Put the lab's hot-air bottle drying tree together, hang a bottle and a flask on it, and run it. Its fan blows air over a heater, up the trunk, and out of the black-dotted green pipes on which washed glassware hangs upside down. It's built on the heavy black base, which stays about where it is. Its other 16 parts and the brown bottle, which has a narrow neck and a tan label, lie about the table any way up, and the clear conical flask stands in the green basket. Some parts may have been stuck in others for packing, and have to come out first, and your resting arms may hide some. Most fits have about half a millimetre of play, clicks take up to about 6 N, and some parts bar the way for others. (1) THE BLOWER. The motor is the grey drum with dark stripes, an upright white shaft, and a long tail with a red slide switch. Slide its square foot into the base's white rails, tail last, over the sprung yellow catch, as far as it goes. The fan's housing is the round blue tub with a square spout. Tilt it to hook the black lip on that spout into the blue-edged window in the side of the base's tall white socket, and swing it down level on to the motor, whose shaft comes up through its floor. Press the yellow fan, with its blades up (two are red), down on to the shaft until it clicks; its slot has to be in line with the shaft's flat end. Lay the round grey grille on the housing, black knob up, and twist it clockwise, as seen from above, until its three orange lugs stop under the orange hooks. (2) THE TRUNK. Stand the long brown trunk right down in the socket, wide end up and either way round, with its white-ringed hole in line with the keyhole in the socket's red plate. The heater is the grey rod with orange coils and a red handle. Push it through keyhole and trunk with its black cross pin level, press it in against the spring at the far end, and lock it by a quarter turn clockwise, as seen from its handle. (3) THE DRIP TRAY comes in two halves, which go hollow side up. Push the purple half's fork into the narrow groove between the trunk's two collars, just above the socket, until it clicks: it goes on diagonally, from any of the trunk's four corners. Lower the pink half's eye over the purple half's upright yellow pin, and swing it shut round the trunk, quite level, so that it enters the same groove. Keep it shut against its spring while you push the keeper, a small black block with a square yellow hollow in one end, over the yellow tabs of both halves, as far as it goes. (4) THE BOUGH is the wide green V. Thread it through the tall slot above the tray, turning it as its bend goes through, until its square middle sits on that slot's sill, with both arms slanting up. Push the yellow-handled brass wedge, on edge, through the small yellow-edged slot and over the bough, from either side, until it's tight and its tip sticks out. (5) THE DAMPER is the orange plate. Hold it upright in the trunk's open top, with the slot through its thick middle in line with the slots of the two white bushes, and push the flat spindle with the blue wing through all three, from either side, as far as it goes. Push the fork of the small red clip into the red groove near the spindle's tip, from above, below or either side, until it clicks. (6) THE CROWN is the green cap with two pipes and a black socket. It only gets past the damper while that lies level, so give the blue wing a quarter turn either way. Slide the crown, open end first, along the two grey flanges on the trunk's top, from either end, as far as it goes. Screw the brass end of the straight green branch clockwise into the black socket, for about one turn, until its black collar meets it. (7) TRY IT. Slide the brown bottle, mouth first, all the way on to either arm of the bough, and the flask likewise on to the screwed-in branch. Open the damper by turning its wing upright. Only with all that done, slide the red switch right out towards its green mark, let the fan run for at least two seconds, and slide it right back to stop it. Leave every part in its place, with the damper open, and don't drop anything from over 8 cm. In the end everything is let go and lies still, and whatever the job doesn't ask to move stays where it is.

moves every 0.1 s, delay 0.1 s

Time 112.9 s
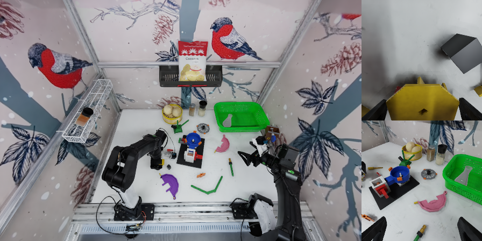C550 R584668351447538575582499558093 L464720353500600500505500400075

L500500500500500500460
L500500500500500500460
L500500500500500500460
hold
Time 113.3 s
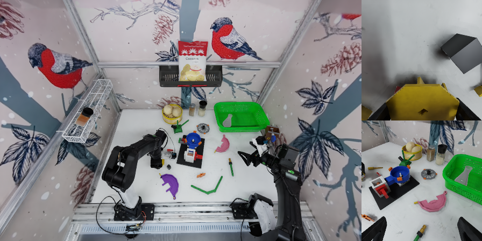C550 R584668351447538575582499558093 L464720353500600500505500400075

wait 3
R489495497497497506494 L494486500
R478489495493494512494 L489472499
R480489495493495512500 L489471499
R475484494492493515493 L492460500501500498490
R473482493491493517493 L493453498500500497490
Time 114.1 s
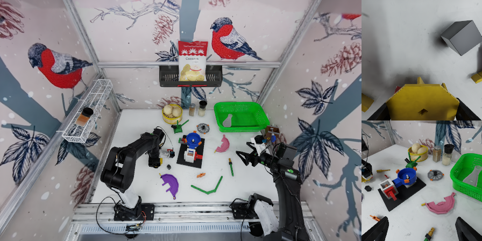C550 R579667350441537571579509561085 L461715353499600499506499400075

R476484494492493515500 L495461497499500497490
R475482493491493516493 L506460493496496491490
R474481494490493518493 L518460487492494485490
R477482495492493515500 L518465488493494486490
